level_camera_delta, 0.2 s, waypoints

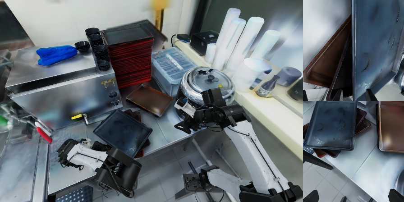R 147 536 339, -61 72 32, 47 1 88, 86. L -232 719 260, 33 79 52, 43 -61 66, 31. Camera 829, 1 76 65, 100 -2 0

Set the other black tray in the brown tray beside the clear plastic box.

R500500500500500500501 L503504509504499499499
